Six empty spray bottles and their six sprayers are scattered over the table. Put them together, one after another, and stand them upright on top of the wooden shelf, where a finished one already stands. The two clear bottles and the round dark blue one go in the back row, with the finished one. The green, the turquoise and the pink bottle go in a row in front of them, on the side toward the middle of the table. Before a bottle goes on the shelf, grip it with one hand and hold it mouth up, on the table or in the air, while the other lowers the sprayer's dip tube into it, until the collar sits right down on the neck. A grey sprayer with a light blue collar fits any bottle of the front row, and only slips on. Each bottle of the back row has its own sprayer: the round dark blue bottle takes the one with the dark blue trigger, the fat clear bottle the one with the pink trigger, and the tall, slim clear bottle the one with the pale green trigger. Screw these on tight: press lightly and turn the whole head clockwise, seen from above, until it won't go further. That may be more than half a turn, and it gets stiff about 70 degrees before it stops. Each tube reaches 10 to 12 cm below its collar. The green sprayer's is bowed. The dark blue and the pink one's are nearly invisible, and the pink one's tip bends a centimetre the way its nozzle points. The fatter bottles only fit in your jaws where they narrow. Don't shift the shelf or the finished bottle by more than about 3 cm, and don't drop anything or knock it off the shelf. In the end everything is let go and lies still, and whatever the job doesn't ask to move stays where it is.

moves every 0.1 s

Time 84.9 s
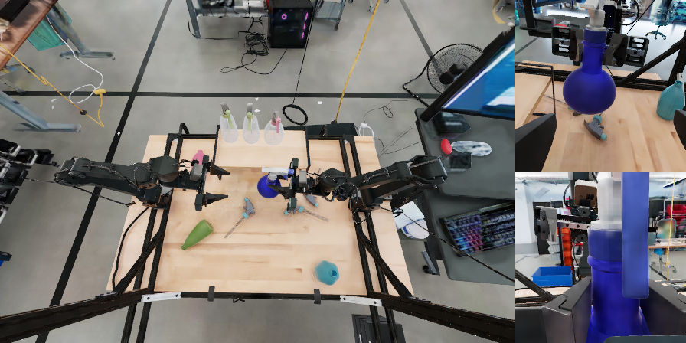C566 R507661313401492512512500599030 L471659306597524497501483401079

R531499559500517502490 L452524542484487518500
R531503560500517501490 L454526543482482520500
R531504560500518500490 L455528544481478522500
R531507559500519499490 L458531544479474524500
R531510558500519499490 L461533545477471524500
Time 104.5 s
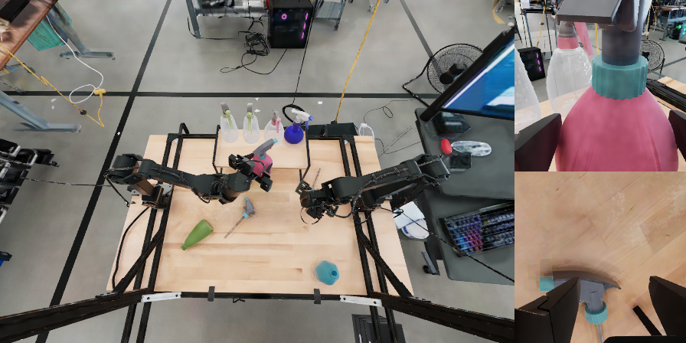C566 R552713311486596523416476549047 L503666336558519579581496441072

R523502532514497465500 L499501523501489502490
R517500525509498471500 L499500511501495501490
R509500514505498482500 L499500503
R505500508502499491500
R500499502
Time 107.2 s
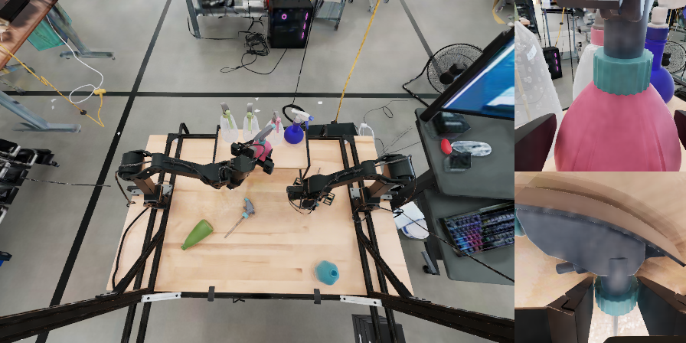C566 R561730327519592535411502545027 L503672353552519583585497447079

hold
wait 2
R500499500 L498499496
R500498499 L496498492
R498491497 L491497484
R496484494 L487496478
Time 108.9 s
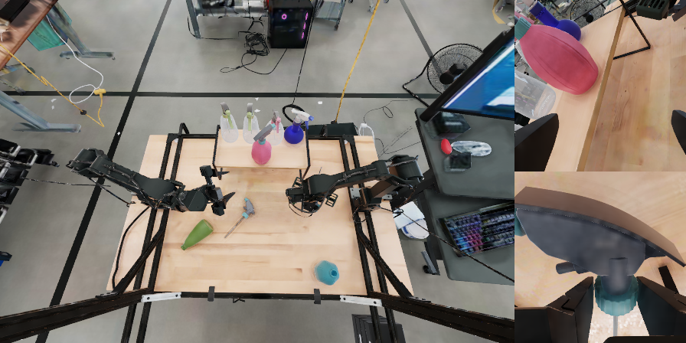C566 R558717322519592535410502545027 L471678312575544549515561422076

L466522463519535526500
L466522463519535525500
L467523465520536523500
L467523465520537523500
L468524466521536522500
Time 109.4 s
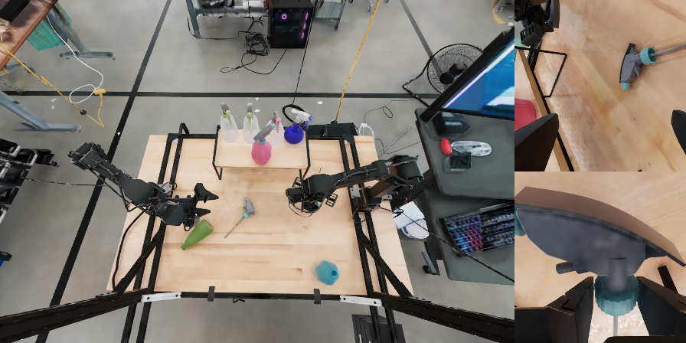C566 R558717322519592535410502545027 L454689294572566519444572459076

L468524467521536522500
L469524469521536522500
L470523470522536522500
L470523471522535523500
L471524473522534524500
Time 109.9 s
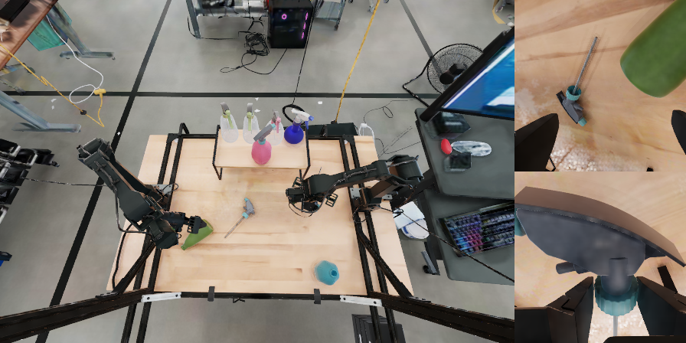C566 R558717322519592535410502545027 L439701280548587509415544528076

L472524474522533524500
L472523475523532524500
L477518481519525520500
L482514486514519516500
L490508492508510509500
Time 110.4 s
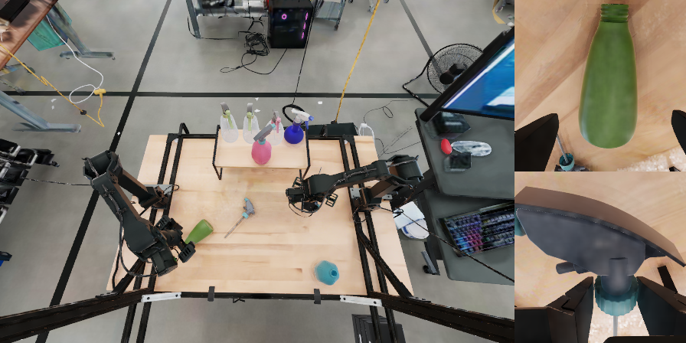C566 R558717322519592535410502545027 L428709270521595521429500570076

L496504496503505504500
hold
hold
hold
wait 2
R496496495498500505490 L500504500
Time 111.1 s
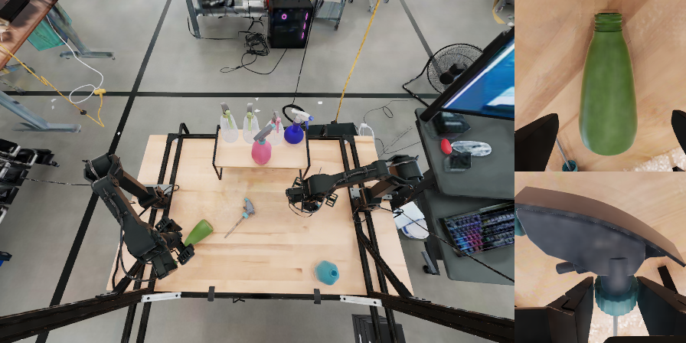C566 R558716321518592535410501544027 L427710270520595523430498572076

R492492490497501510490 L500507499
R482482479491504520490 L500516499
R474473471487506528490 L501524499
R467461467481509534490 L501530499
R464455465477510536490 L501531499
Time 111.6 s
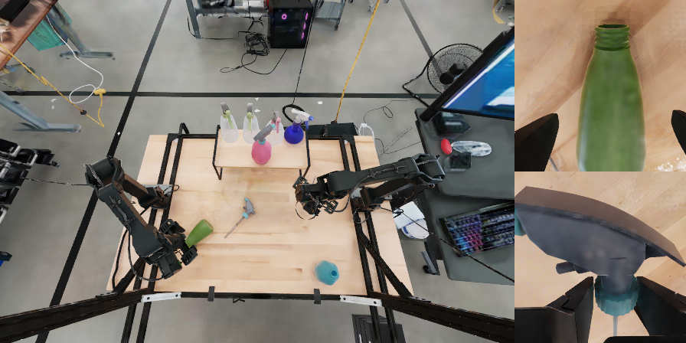C566 R547704309480597515421475556027 L427721270520595523430497572076

R462449470474511534490 L500526500
R461447474472511531490 L499521500
R461445480472510526490 L500513500
R461443483471509524490 L500508500
R461442486472507521490 L500504500500500499460
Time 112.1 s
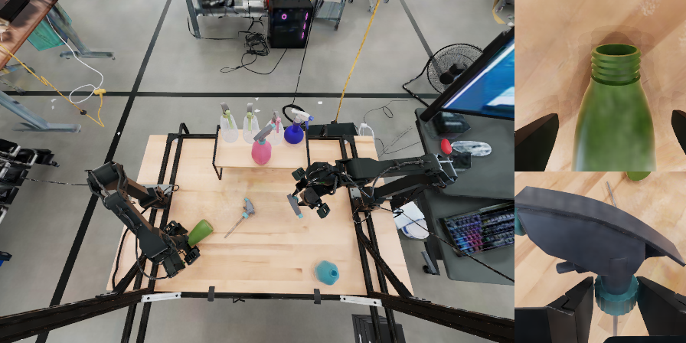C566 R527678298437575480447477581027 L427729270520595523431498572070

R461442488472504519490 L500502500500500500460
R463443488474501516490 L500500500500500500460
R465446487476498514490 L501499500500500500460
R472456487481496511490 L500500500500500500460
R479465490486496508490 L500500500500500500460
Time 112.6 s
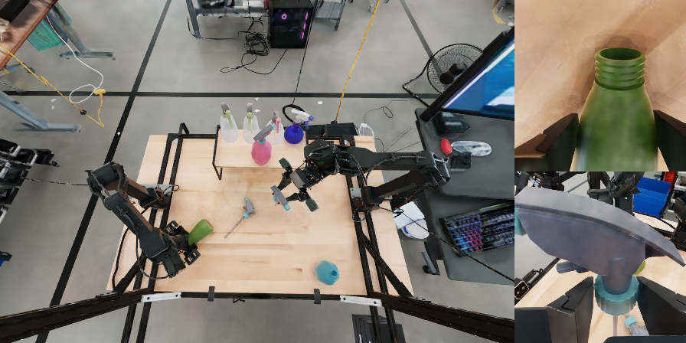C566 R510653292422544455450500587027 L427729270520595523431497572048

R488482494492498504490 L500499500
R494492497496499502490
R498499499 L500494499
L500488500
L501478499
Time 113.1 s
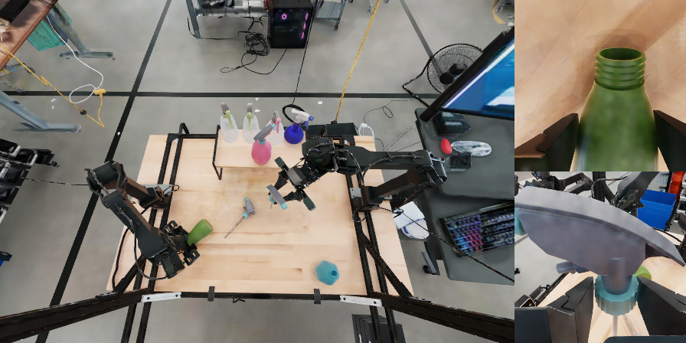C566 R508650290422539452449503586027 L427727269520595522431498572048

L500470500
L500471500
L499475501
L500484501
L500491501
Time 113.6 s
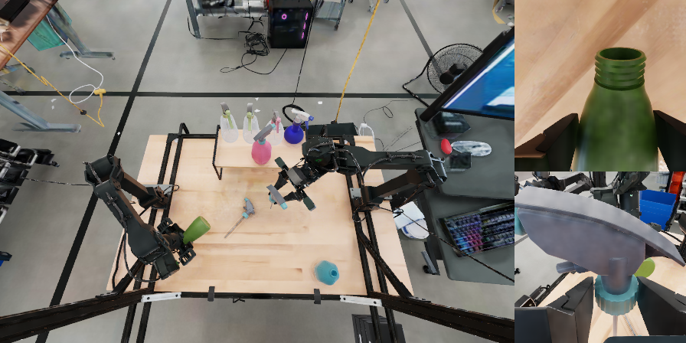C566 R508649290422539452449503586027 L427714270520595523431497572048

L500497501
hold
hold
hold
L505497501497496498490
L511493501493493497490
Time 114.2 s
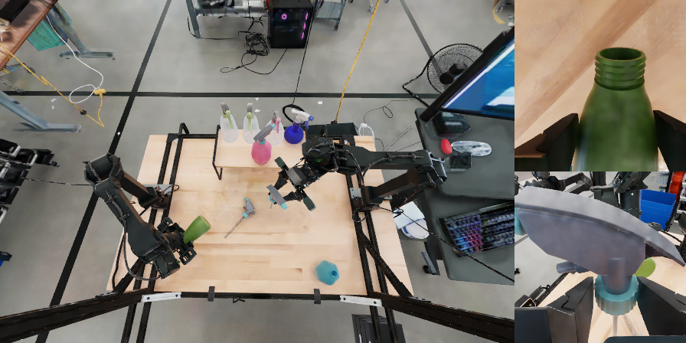C566 R508649290422539452449503586027 L428713270520595522430499571048

L524486504486484493490
L534481506480477490490
L544476509474471487490
L550475511471468486490
L554476513469468486490
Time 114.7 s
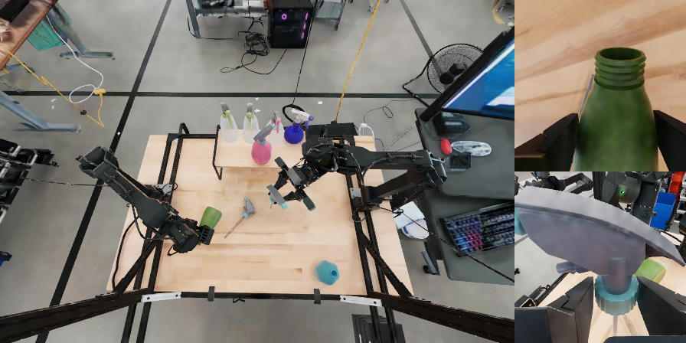C566 R508649290422539452449503586027 L448703274537593496410537525048

L555479513468468486490
L556483514466470486490
L558486513465471486490
L560491514463474488490
L560495514461477489490
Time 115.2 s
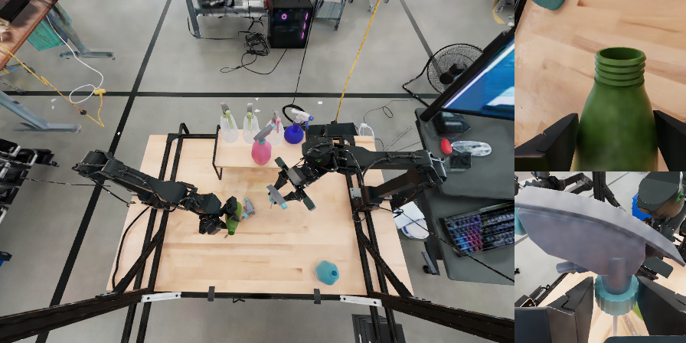C566 R508650290422539452449503586027 L474697279564573475425551459048

L559501516459482490490
L559504515458486490490
R500501500 L556509515459492492490
R500502500 L553512514461497492490
R500509500 L540516511469501493490
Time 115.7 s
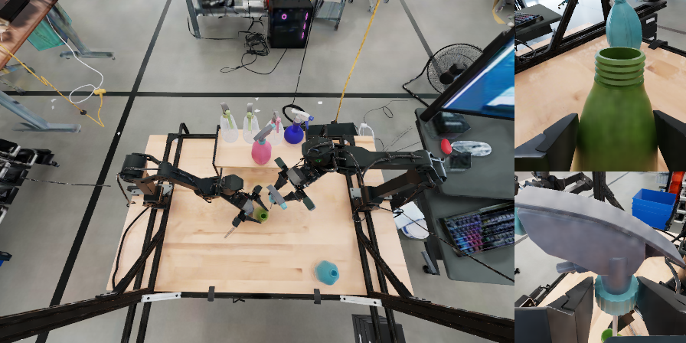C566 R508650290422539452449503586027 L506702288582531451446511417048

R500516500 L529520510477502495490
R500524500 L515517505487503497490
R500527501 L507513502493502498490
R500523501 L503507500
R500515500 L501503500
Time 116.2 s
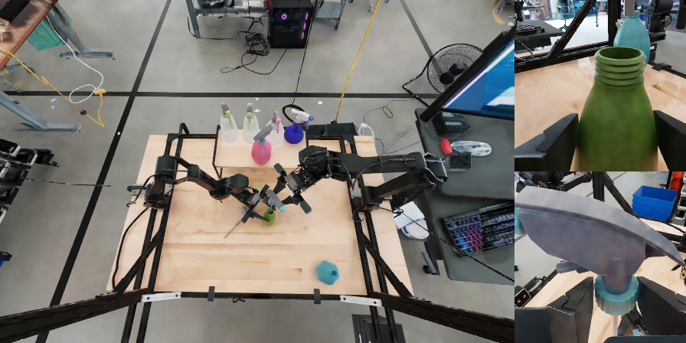C566 R508660291422539452449503586027 L512708290582517445445499417048

R500507500
R500503500
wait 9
R501500500
R501500501 L500500499
hold
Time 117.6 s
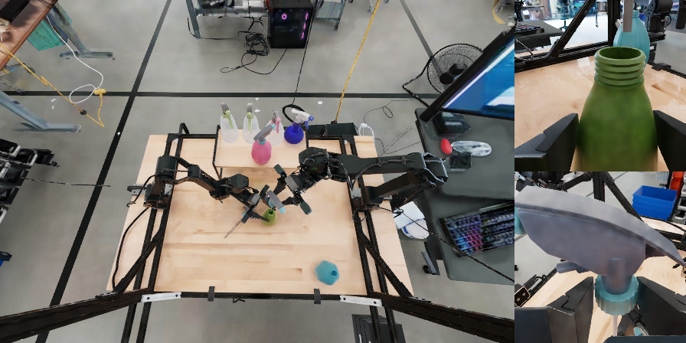C566 R508662291422539452449503586027 L512708290582517445444499417048

R500504501501500499490 L500501500
R500506500
R500510500
R500513501
R499517501
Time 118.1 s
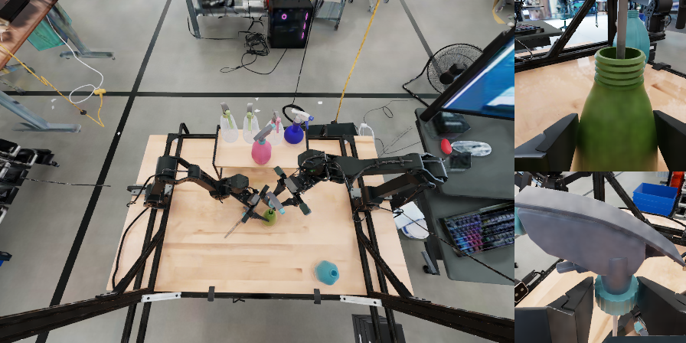C566 R508666291422540452449503586027 L512709290582517445444499417048

R499519501
R499524500501500499490
R499525500502500499490
R499526498505500500490
R500527497507501500490
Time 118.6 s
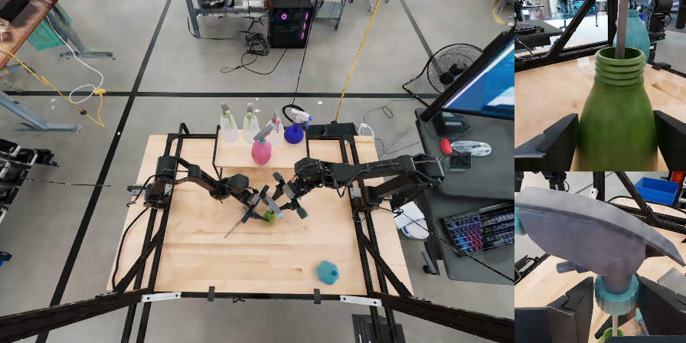C566 R508678290422543454448500586027 L512709290582517445444499417048

R500528497509500500490
R499527498509500500490
R499525499509500500490
R499524501509501499490
R500518502506501499490
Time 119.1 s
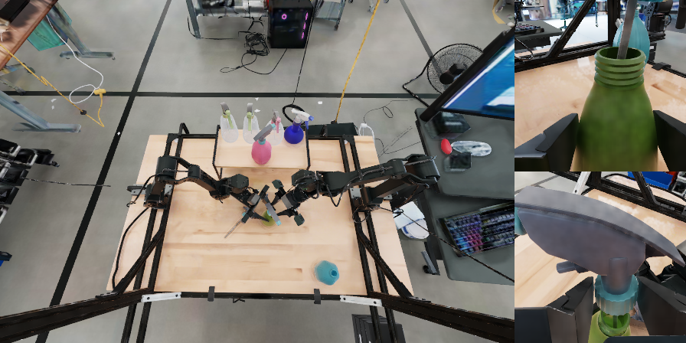C566 R508690289422549460449487585027 L512709290582517445444499417048

R500514502504500500490
R500507501
R500502500
hold
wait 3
R500505501 L499500500
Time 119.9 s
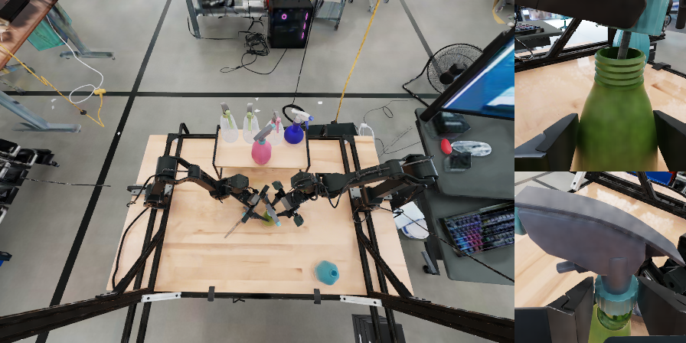C566 R508693290422550462449484584027 L512709290582517445444499417048

R500509501
R500510500
R500509499
R501506503
R502502507501501500490
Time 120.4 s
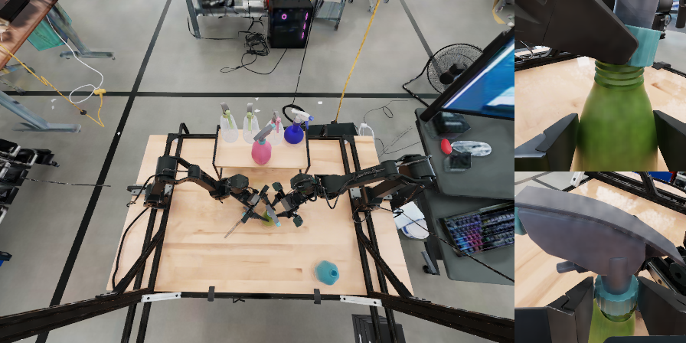C566 R509697290422550462449484584027 L511709290582518445445499417048

R499501507
R496501504
R499501503
R504502502
R502501501498500500490
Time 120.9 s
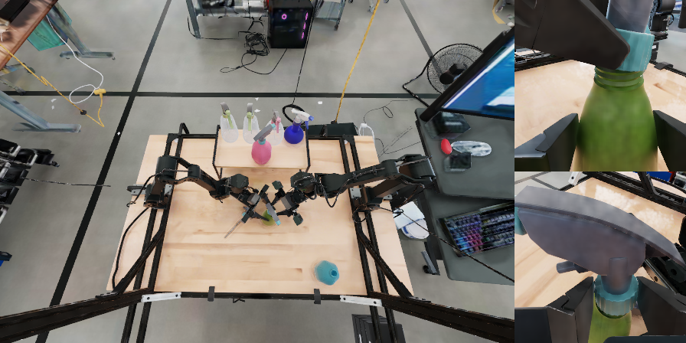C566 R509697292422550462449484584027 L512709291582518446446499416048

R498502501496500499490
R498503500490500499490
R500503500485500500490
R501505500486500500490
R501506498489500500490
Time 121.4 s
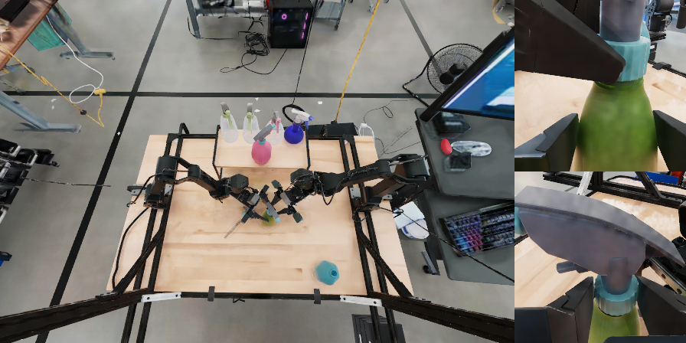C566 R508698291422542453449500586027 L511709290582518445445499417048

R500505498494500500490
R500503499
hold
hold
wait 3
R500499500500500500514
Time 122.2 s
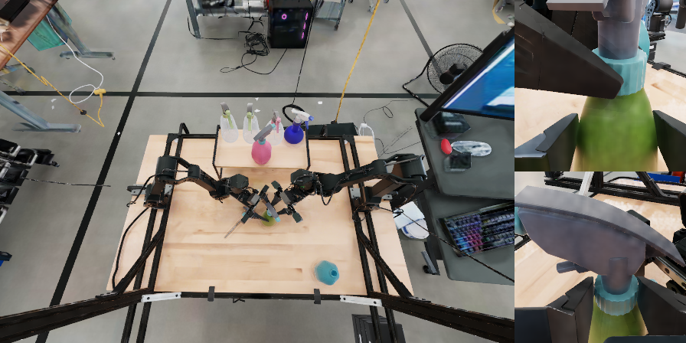C566 R508700291422541452449503586028 L511709290582517445445499417048

R500500500500500500514
R502500500500500500512
R502498501
R507496504 L494493505500498501490
R512494507 L488486509500496501490
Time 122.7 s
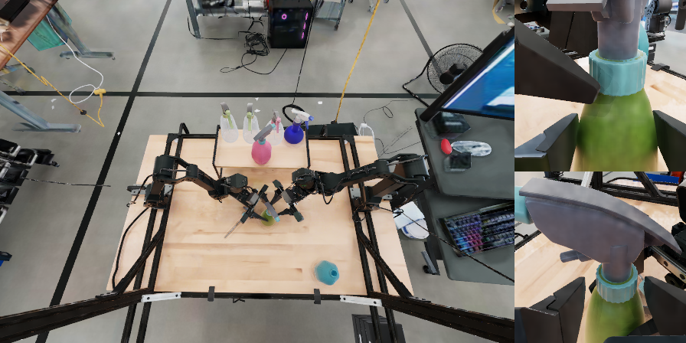C566 R510699292422541453449503586039 L510707291582518446445499416048

R522493507500498500500 L477475517500491500490
R529492505500496501500 L469467523499487499490
R537499491499491503540 L461461525499483498490
R540503479498486505540 L458458525498481497490
R545510465497480506527 L456457524497478495490
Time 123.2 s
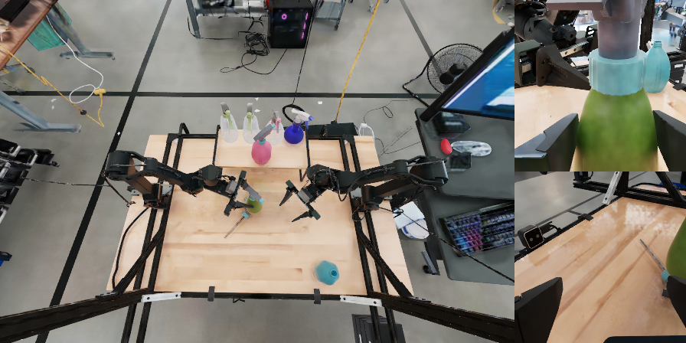C566 R527697289428536441437502578075 L493688301594514469469500405048

R548511458496476508507 L456457523495476494490
R551514455495473507500 L458461527492471495490
R552514455495472506500 L461464531490467496490
R552513455495470504500 L467473539489463499490
R552513455494469502500 L472479545489459501490
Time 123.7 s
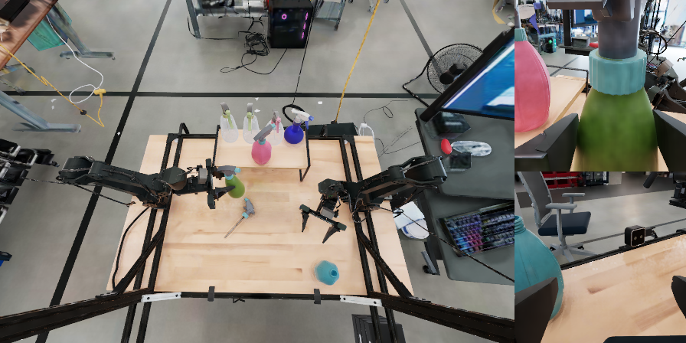C566 R552704267461523411408500540078 L475670316597507522523488403048

R546511462494471500500 L479489550493456506490
R540509468495474500500 L484494552497455509490
R525506481497483500500 L490498546501460511490
R515503489498490500500 L493499539504465511490
R505501496499496500500 L496500526504476508490
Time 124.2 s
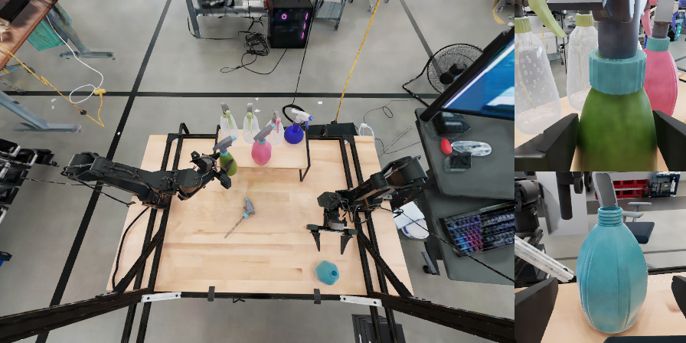C566 R566707256492516402400502509078 L469667338560518578580497440048

R502500498 L497500515503486505490
L499501506502494502490
L501501502
hold
hold
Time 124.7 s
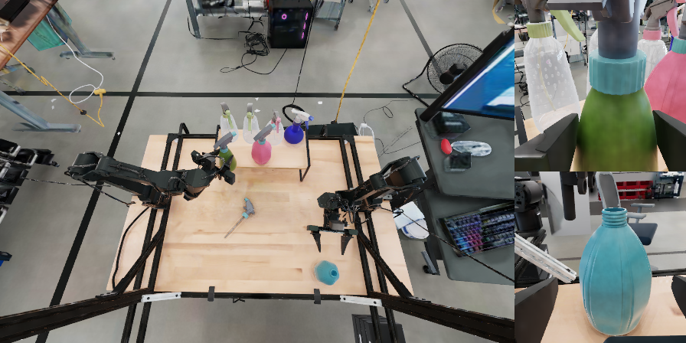C566 R567707256493516402400502508078 L469667341552517583585500447048

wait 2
R499501496 L500501503
R499502493 L500501506
R496502485500501500500 L500502513
R494503478 L500502517
R494503471 L500503521500501499490
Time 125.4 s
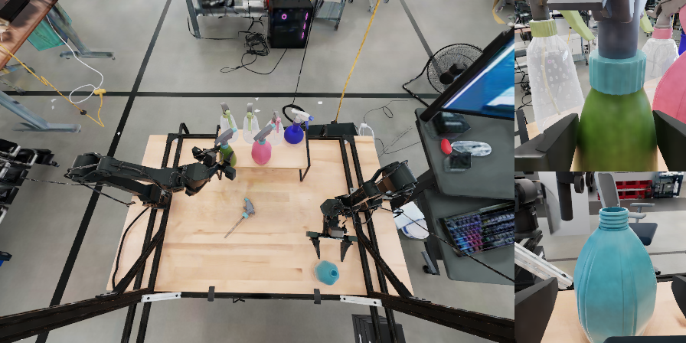C566 R565708249492516402400502508078 L469668347552518584585501447048

R494503469500502501500 L500503523
R496503472 L500505518501500499490
R497502476 L500505513
R498502484 L500507507
R499501490 L500507503
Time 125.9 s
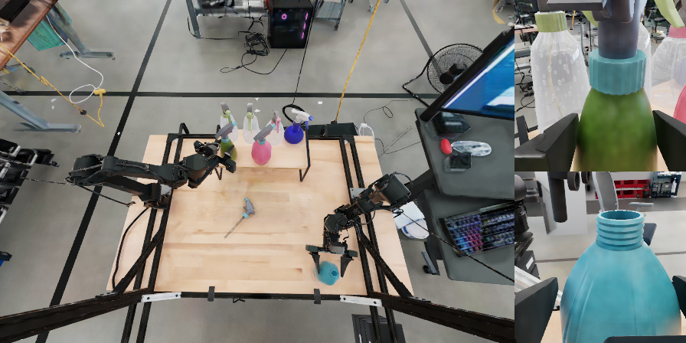C566 R564710237491517402400501509078 L468671354552517584585500447048

R499501496 L501506500
R500500498 L500504500
R500500500499500500460
R500500500499500500460
R500500500500500500460 L500500500500500500514
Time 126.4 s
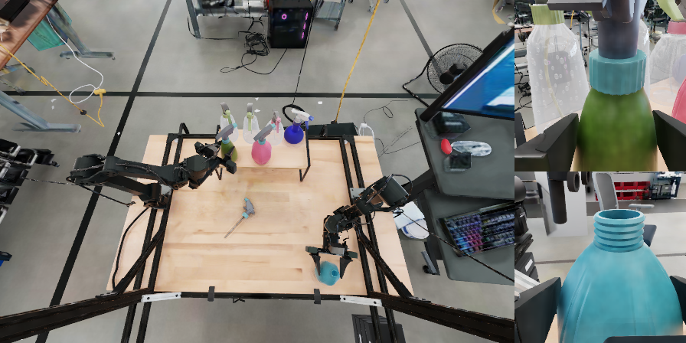C566 R564710236491516402400501509074 L469672354553516583585499447048

R500500500500500500460 L500501500500500500514
R500500500500500500460 L500501500500500500513
hold
hold
hold
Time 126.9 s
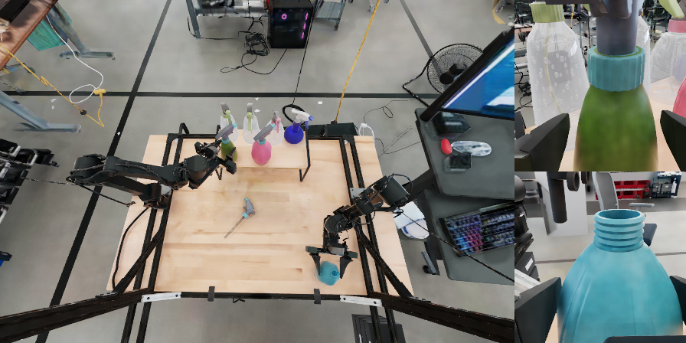C566 R564710236491516402400501509073 L468672354553516583585500447061

hold
L498500496
L496499492
R499496500 L491498483
R500491499 L486497478
R500484500 L485497471498502501500
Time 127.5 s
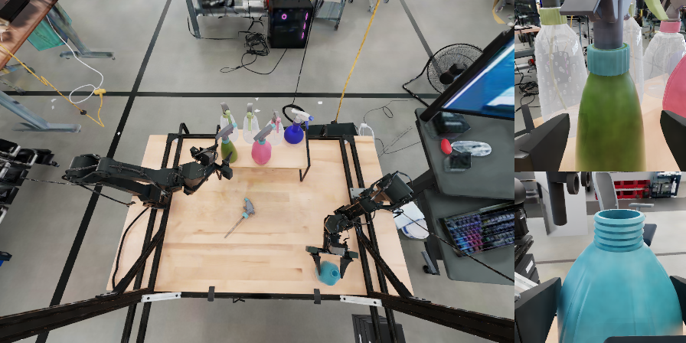C566 R564708236491516402400501509073 L465671346553516583584500446061

R500478500 L485497468497503501500
R500479500 L497503463492510505487
R500483500 L508510460488517508487
R500491500 L520523456480521516491
R501496500 L527532452475523522500
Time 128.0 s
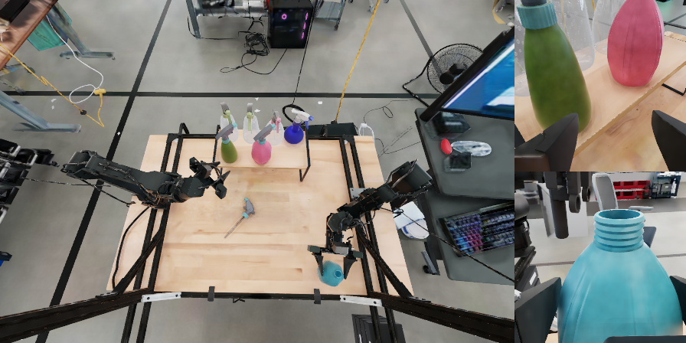C566 R564700236491517402400501509073 L468676327565542563570499428048

L527539452470517528500
L526543452469512531500
L523545456469503534500
L521548458469498536500
L519546462472494534500
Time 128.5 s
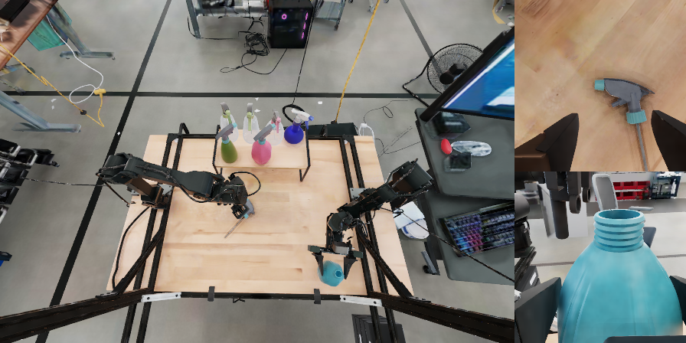C566 R564700236491516402400501509073 L479697306536591521563493423048

L517543465475491532500
L511533474482492524500
L507524482487493517500
L504512492494496509500
L502504496498499503500
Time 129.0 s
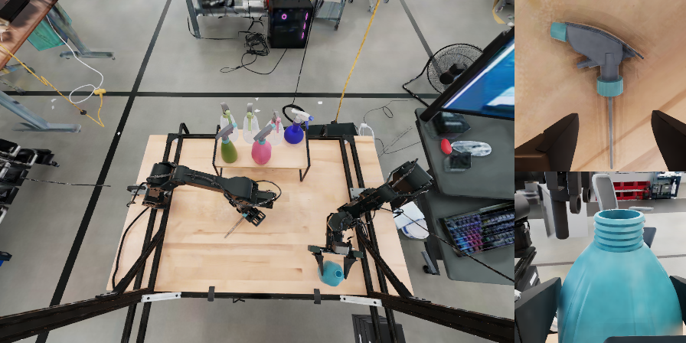C566 R564700236491516402400501509073 L484713295498600494574498433048

hold
hold
hold
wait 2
L500504500
L499508500
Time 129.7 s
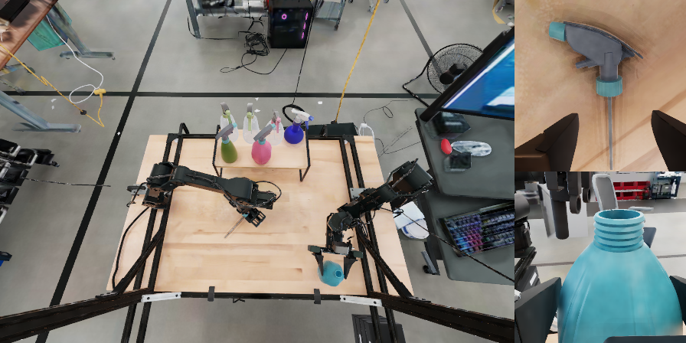C566 R564700236491516402400501509073 L484713295498600495574498433048

L500517500
L501524500
L501530500500499500500
L500532500
L500527500
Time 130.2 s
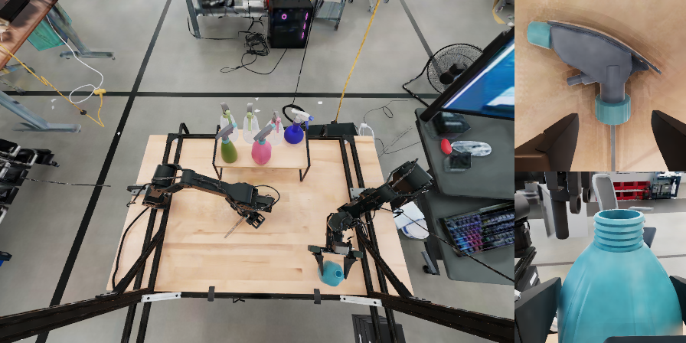C566 R564700236491516402400501509073 L484726295498600495575498434048

L500522500
L501514499
L500509499
L500504500500500500460
L500501500500500500460
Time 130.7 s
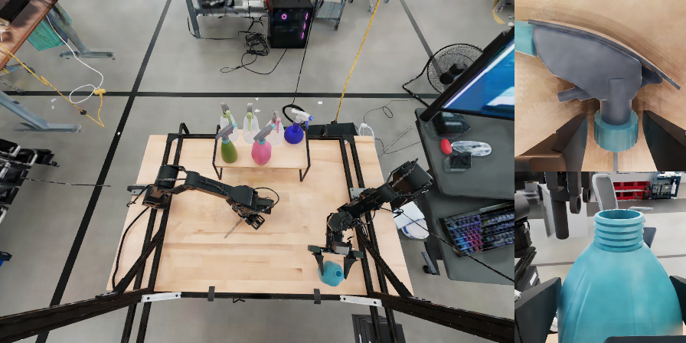C566 R564700236491516402400501509073 L484731295498600495575498434032

L500500500500500500465
L500500500500500500474
L500500500500500500474
L500500500500500500474
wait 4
L500500500
L500498500
L500490500
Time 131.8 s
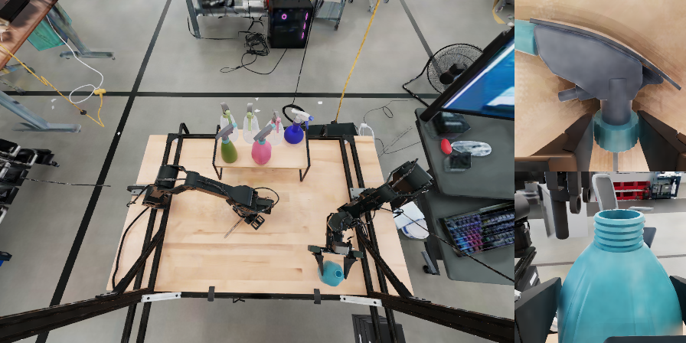C566 R564700236491516402400501509073 L484731295498600495575498434027

L501483500
L501473500
L500468500
L499472500
L500479500
